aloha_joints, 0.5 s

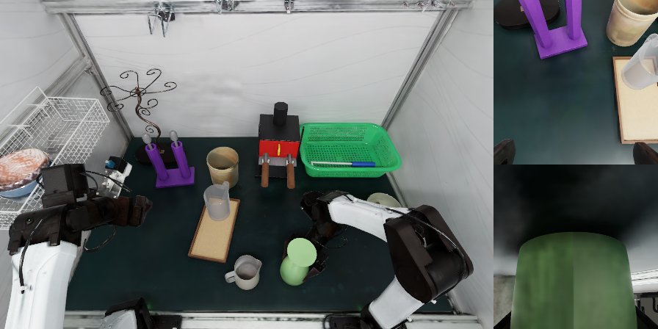R joints 23 97 53 -61 -39 66, 156 -120 51, -44 48 -75, -74 -68 0, 79. L joints 14 55 67 -63 17 20, 249 321 259, 66 -14 -74, -20 -98 0, 94. Camera -78 14 792, 65 1 -76, 1 -100 -1
[0.244, 0.965, 1.171, -1.099, 0.297, 0.346, 1.00, 0.404, 1.694, 0.923, -1.070, -0.672, 1.152, 0.84]

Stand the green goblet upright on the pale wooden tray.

[0.244, 0.965, 1.172, -1.099, 0.297, 0.346, 1.00, 0.400, 1.590, 1.060, -1.306, -0.680, 1.036, 0.41]
